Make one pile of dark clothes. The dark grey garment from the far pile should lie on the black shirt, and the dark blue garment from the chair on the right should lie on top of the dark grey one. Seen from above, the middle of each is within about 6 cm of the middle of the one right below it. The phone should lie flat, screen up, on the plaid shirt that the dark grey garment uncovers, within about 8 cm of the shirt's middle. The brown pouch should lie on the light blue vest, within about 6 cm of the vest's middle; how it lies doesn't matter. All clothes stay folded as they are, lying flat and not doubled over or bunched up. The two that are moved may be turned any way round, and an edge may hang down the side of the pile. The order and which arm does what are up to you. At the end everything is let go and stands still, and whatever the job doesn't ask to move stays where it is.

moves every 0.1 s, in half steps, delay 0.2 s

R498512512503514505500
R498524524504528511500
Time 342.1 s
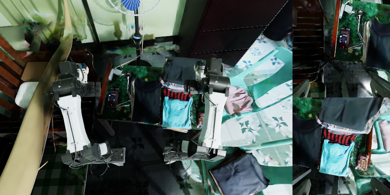C563 R560669352498588547600500504095 L429670347500588547600498504095

R498542542508550517492
R494544554515564522492
R495544564521576525490
R500540569524582526494
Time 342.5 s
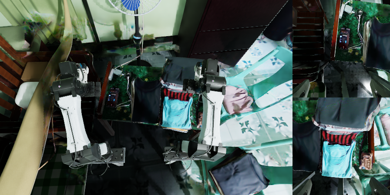C563 R560675355500589546599505490089 L429670347500588547600498504095

R503534573526588526491
R505534576526588528494
R505542578524590528492
R505550576522590528494
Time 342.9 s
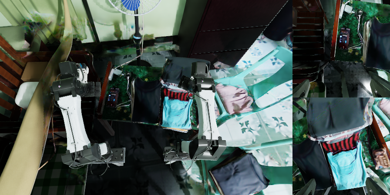C563 R558685364507587549589517457078 L429670347500588547600498504095

R505552574520590527491
R506550572522590528494
R508550570522590528492
R506552568522590528495
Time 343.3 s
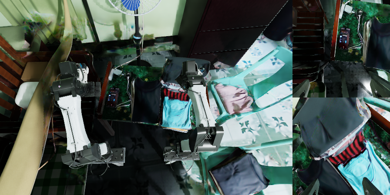C563 R557694374517585550562531428068 L429670347500588547600498504095

R508558566521588525492
R508558566521588523495
R517556561520578517495
R524552558519568511500
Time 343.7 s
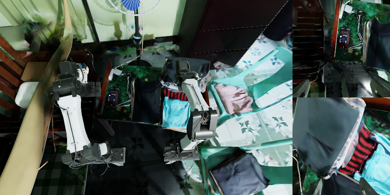C563 R557706383525585546524540412058 L429670347500588547600498504095

R530548545516554504500
R531546539512542500500
R524524526510528498500
R518504517509518495500
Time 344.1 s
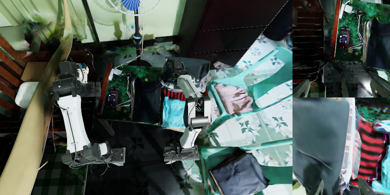C563 R558718390533585540494545411055 L429670347500588547600498504095

R517490511507512495500
R515490506503508494500
R514492502501506494500
R514492502501506494500
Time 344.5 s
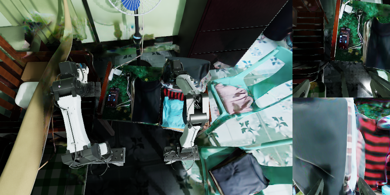C563 R559721393535584541487548413055 L429670347500588547600498504095

R512494502501504494500
R508496501
R506500499
R502502498
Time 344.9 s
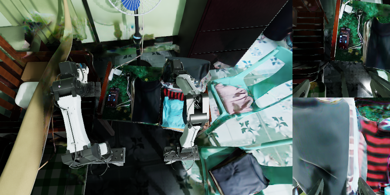C563 R560720393537583541486549414055 L429670347500588547600498504095

R501504496
R499504496
R499502496
R498502498
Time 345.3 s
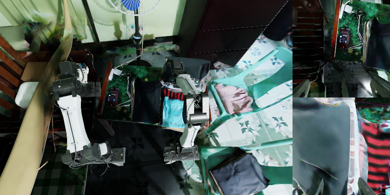C563 R561720394539583541486549414055 L429670347500588547600498504095

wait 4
R512510500
R525516498500498502500
R533526499500496502500
R533534499498494502500
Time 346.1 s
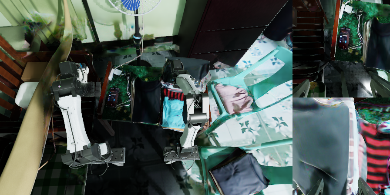C563 R561720393539583541485549414055 L429670347500588547600498504095

R519534505500492502500
R508530513502492502500
R502534514502492502500
R502534514499492504500
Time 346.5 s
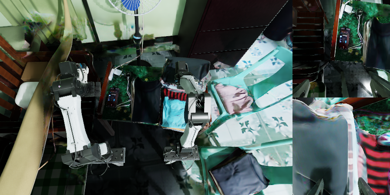C563 R568723393540583540485548414055 L429670347500588547600498504095

R501528508499494504500
R497520506499494504500
R493512503501494504460
R492510501501494504460
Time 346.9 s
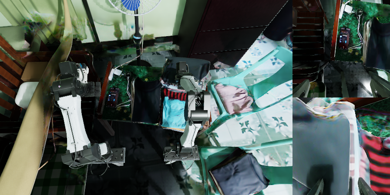C563 R569726395539583540486548413055 L429670347500588547600498504095

R492510499499496504463
R491516493495496503482
R490518488493494503487
R490520486491494503489
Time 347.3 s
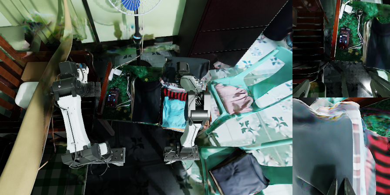C563 R569725397540581543486552416012 L429670347500588547600498504095

R490520486491494503490
R492518487491494503490
R494518487491494503491
R496516487491496503491
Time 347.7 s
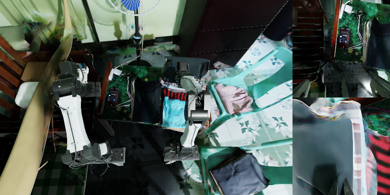C563 R569725397539581544485552416010 L429670347500588547600498504095

R496514487492496501491
R496512487494496501491
R498512488494498501491
R498510488494498501491
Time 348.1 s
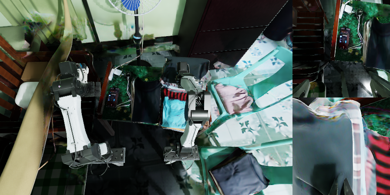C563 R569726397539581543486552416010 L429670347500588547600498504095

R498508490494498501491
R498508490494498501491
R498506490498498500491
R498502490500500500491
R498498490504500501491
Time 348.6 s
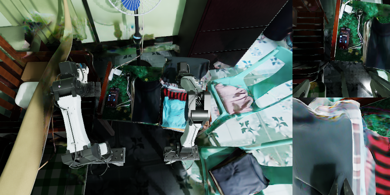C563 R569726397539581544486552416010 L429670347500588547600498504095

R498494490506500499491
R497486491514500498491
R497478493523500495491
R495462495537500495491
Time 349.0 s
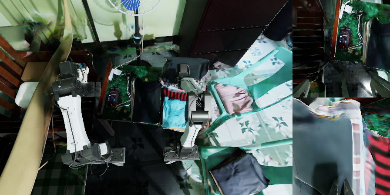C563 R569727396539580546487554417010 L429670347500588547600498504095

R496446501550502493491
R494416511562502491491
R496384524572502491491
R497362534568502492491
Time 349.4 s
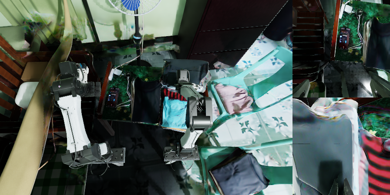C563 R568727391538575555490562422010 L429670347500588547600498504095

R499340546566504494491
R502334557563506495491
R504338557563508497491
R506356552557508498491
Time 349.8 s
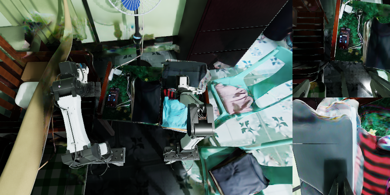C563 R566724387537568563495569428010 L429670347500588547600498504095

R509372548553510500491
R509380546549510499491
R509382546549510499491
R509384546549512499491
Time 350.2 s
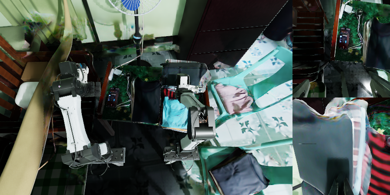C563 R566720388537565567497573431010 L429670347500588547600498504095

R509382546548512501491
R509390546546512501491
R510406542540510502491
R507428537534508501491
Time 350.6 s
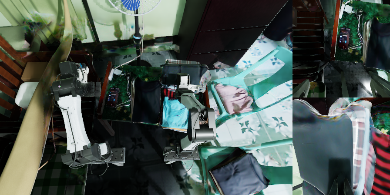C563 R566716389537561570497576435010 L429670347500588547600498504095

R504450529526504502491
R501466520518502503491
R498474516514500502491
R498482512510500501491
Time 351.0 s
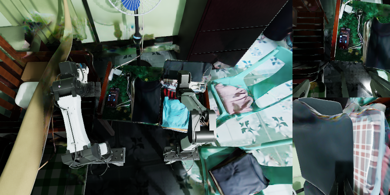C563 R567708393541553574495583444010 L429670347500588547600498504095

R497490508
R497496504
hold
hold
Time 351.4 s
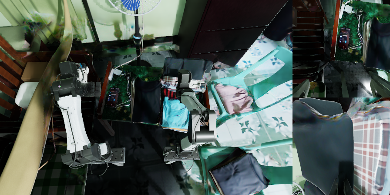C563 R567705395541549577494586449010 L429670347500588547600498504095

R498504498
R498504498
R500504498
R500504498
R500504498
R500504498
R500504498
R500504498
R498494498
R496484497498498500491
R494462497498496500491
R490444497498492500491
R471428492498480500491
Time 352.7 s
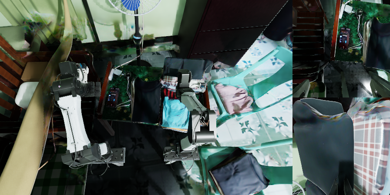C563 R567704395541549577494586449010 L429670347500588547600498504095

R451428487496468499491
R422458478494450497491
R399488473492436497491
R383516470488428496491
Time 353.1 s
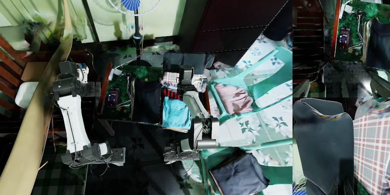C563 R564691394535546582497588452010 L429670347500588547600498504095

R377538468487422494491
R376548465487420494491
R374546463489420494491
R372536463493418495491
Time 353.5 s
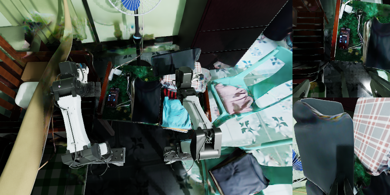C563 R549686391508545589513588455010 L429670347500588547600498504095

R370526462495418495491
R373526459496418497491
R371528455496418497491
R372538451496416497491
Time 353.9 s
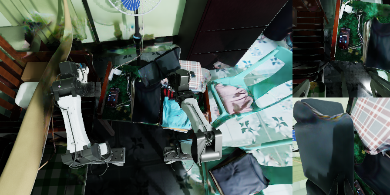C563 R532689387479547586531587461010 L429670347500588547600498504095

R372548449499416496491
R376572447499418496490
R383590444501420496490
R393606442505426497490
